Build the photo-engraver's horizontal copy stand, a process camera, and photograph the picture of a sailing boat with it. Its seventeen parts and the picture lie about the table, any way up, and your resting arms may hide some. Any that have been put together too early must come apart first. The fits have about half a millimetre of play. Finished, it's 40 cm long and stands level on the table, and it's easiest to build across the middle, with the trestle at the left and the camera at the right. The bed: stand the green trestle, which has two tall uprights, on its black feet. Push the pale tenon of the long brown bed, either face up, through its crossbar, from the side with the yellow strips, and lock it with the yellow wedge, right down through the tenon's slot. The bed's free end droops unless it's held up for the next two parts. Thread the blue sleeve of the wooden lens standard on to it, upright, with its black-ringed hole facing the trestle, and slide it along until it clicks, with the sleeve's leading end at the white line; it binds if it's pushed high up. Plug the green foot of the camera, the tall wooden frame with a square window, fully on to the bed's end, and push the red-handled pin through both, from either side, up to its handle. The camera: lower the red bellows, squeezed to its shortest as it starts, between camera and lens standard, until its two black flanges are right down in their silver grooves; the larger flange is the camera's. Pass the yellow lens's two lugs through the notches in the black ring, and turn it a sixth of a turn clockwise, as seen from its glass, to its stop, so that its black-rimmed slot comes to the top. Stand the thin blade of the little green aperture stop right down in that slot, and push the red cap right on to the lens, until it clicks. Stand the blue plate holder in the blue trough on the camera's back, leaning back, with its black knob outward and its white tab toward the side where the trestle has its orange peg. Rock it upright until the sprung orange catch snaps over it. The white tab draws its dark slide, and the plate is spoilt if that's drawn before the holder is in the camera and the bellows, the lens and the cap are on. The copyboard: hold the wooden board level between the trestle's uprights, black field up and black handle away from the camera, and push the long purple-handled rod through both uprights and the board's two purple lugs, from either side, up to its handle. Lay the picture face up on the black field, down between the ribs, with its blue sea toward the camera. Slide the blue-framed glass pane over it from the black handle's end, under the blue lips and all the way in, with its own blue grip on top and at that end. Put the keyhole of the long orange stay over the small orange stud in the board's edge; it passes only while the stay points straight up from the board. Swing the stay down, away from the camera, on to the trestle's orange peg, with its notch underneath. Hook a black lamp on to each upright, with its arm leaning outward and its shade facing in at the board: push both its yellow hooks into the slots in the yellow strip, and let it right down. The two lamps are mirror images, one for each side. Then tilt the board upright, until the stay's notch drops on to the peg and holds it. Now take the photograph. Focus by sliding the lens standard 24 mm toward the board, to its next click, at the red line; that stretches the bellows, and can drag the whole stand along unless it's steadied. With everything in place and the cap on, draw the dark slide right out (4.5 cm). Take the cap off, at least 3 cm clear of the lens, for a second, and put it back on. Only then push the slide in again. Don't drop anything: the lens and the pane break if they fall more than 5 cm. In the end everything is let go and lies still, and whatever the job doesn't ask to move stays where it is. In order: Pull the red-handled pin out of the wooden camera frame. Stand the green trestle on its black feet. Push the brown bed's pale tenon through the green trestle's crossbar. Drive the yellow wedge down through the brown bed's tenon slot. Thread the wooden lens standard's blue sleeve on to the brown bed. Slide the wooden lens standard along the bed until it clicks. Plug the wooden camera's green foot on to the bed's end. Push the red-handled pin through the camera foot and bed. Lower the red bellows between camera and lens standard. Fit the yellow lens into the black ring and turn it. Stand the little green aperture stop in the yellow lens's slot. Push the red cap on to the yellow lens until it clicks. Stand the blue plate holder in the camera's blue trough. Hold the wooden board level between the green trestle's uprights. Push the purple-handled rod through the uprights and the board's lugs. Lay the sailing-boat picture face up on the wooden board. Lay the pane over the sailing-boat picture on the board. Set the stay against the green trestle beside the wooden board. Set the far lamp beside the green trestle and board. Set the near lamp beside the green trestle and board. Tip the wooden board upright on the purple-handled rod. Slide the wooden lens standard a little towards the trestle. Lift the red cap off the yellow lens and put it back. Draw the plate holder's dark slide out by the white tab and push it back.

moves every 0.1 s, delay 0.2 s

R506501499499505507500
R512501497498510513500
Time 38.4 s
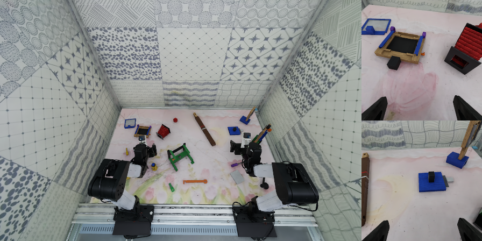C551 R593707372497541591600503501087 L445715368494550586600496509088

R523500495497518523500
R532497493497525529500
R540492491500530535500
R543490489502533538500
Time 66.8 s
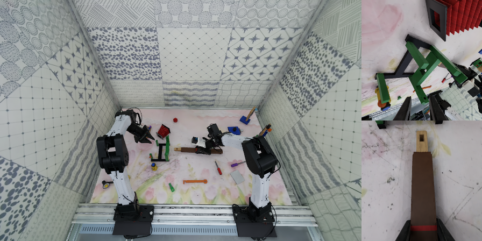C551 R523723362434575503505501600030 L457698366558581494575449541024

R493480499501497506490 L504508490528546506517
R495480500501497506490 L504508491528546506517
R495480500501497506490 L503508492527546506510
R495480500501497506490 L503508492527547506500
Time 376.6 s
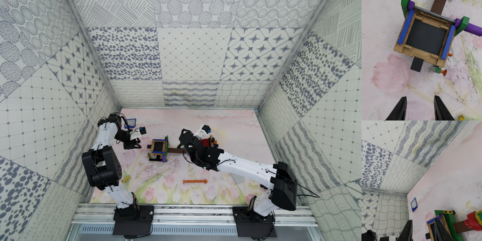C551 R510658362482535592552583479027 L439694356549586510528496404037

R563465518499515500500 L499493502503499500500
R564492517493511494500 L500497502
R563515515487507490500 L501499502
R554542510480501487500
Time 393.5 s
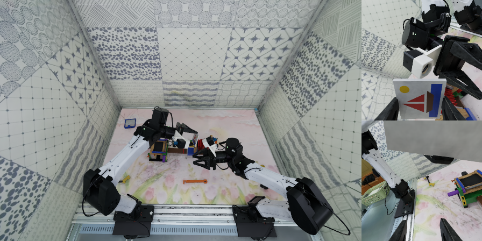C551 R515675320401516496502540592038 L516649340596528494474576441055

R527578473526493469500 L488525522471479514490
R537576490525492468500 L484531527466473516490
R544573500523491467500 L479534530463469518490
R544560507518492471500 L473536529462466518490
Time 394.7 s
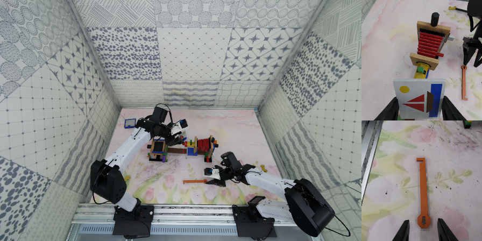C551 R535716314428570500500500600035 L499673355566573517529497404055

R499497501 L451529504472458519490
R499498501 L449527501474457520490
L447525499475457521490
L446523497477456521490
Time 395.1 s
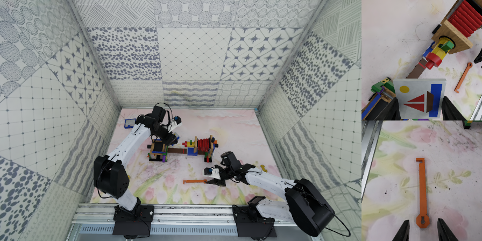C551 R535715314428570500499499600035 L487680357545588517564482425055

L445521496478456522490
L448523497481456522490
L451525500482457523490
L464532505485463520490
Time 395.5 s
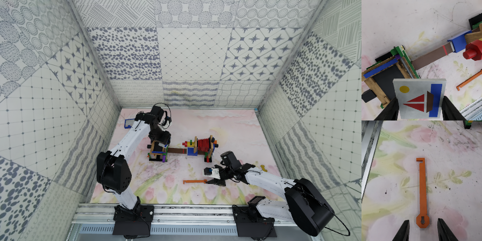C551 R535715314429570500499500600035 L474686357521597511591485460055

L474536510488470517490
L483533505492481512490
L487527500494490508490
L490515498498495505490
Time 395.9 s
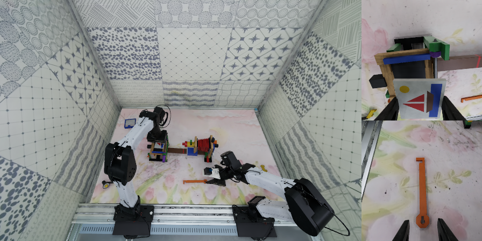C551 R535715314429570500499500600035 L468697360504600502599496490055

L491510497498497504490
L491508497498498504490
L491505497498498503490
L491506496497498504490
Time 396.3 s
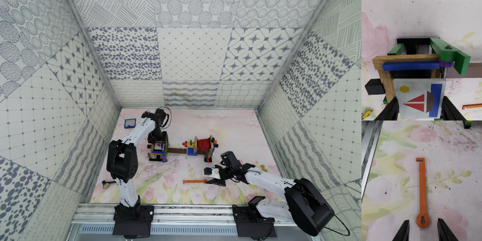C551 R535715314429570499499500600035 L468699361503600502600497492055

L491506495497498504490
L492505495497498503490
L493505495497499503490
L495503497498499502490
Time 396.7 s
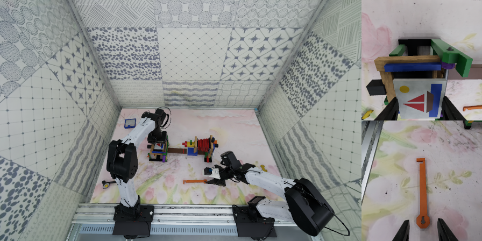C551 R535715314428570499499500600035 L467700361502600502600498493055

L498502498
L499502498
hold
hold
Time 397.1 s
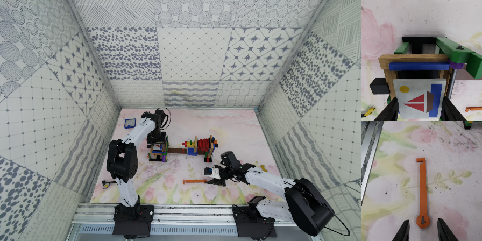C551 R535715314428570499499500600035 L466700360500600501600500494055

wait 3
L500502502
L499504504501500499490
L499506503
L500507503
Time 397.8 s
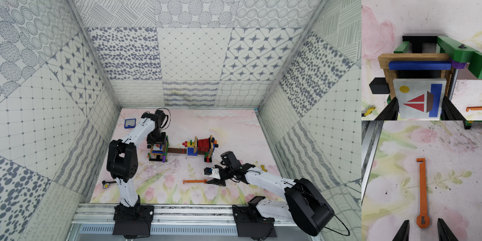C551 R535715314428570499499500600035 L466701360500600500600500494055

L502507503
L503505504
L503505504
L502504504
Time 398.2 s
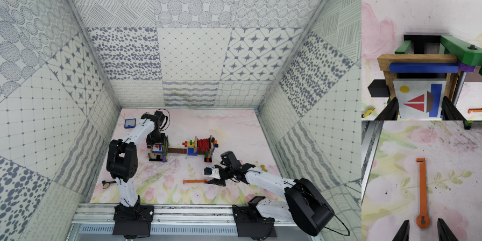C551 R535715314428570499499500600035 L465703359500600500600500495055

L502503503
L502503503
L502502503
L502502503
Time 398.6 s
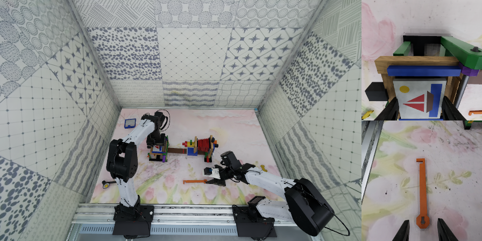C551 R535715314428570499499500600035 L465704359500600500600500495055

L502502503
L502503503
L502503503
L502504503
L502504503
L502504503
L502504503
L502504503
L502504503
L502504503
L502504503
L502504503
L502502503
L502501503
L503500504
L503500504
L503499504
L503499504
L503499504
L503499504
L503499504
L503499504
L503499504
L502499504
L502499504
L502499504
L501499504
L501499502
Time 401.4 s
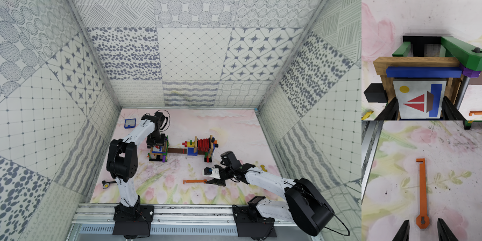C551 R535715314428570499499500600035 L465704360500600500600500495055

hold
hold
hold
hold
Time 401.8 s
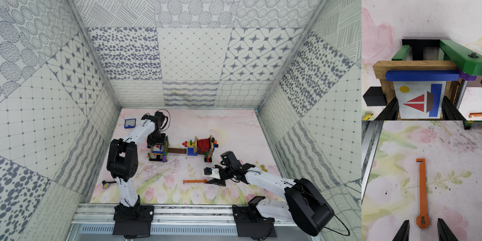C551 R535715314428570499499500600035 L465705361500600501600500494055

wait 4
L500500499
hold
L500501499
L500502499
L500503499
L500504499
L500503499
L500503499
L500503499
L500504499
L499503499
L499503499
L500502498
L500501499
hold
hold
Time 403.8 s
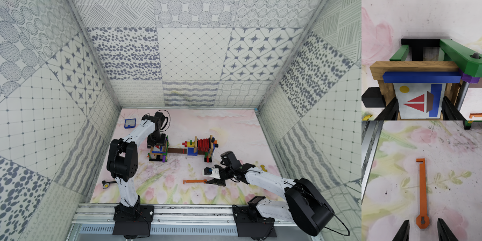C551 R535715314428570499499500600035 L465706360500600501600500494055

L500500499499500500514
L500500499499500500506
hold
hold
